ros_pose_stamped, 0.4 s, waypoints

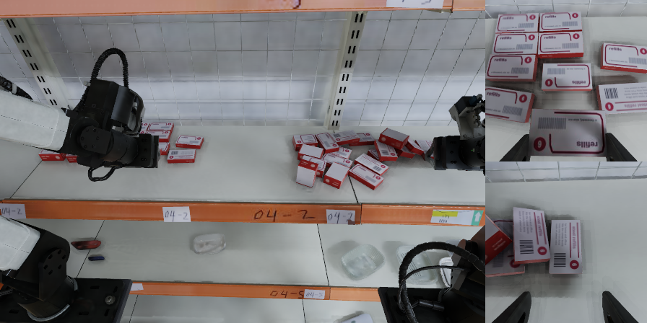R 325 -426 37, 69 -1 -72, -2 -100 0, 64. L 308 254 52, 68 1 -73, 0 -100 0, 65. Camera -178 -6 473, 74 5 -67, 4 -100 -3
right_pose: {position: {x: 0.3253, y: -0.4255, z: 0.0374}, orientation: {x: 0.927, y: -0.010, z: 0.374, w: 0.002}}
right_gripper: {position: 0.0640}
left_pose: {position: {x: 0.3076, y: 0.2539, z: 0.0518}, orientation: {x: -0.931, y: -0.001, z: -0.364, w: 0.003}}
left_gripper: {position: 0.0645}

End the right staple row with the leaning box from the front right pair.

right_pose: {position: {x: 0.3370, y: -0.4246, z: 0.0256}, orientation: {x: 0.927, y: -0.005, z: 0.375, w: 0.003}}
right_gripper: {position: 0.0632}
left_pose: {position: {x: 0.3261, y: 0.2586, z: 0.0379}, orientation: {x: -0.925, y: -0.015, z: -0.379, w: -0.005}}
left_gripper: {position: 0.0507}
